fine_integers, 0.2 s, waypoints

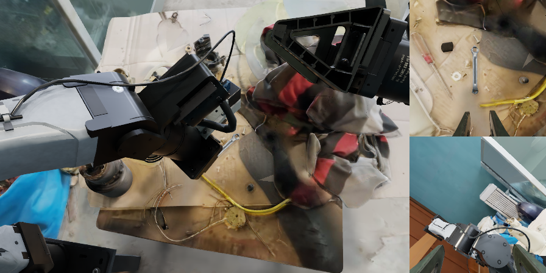R 266 -28 328, 14 98 15, 61 3 -79, 80. L 225 61 83, 23 -26 -94, -59 -80 8, 24. Camera 53 -3 559, 38 13 -92, 16 -98 -8
26629,-2783,32780,-14119,-3596,-6511,7990,22454,6139,8283,27835,-8976,4517,2399

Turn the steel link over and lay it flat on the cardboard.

26601,-2749,32759,-14147,-3556,-6524,8046,24169,4891,3783,28484,-9710,4615,2500
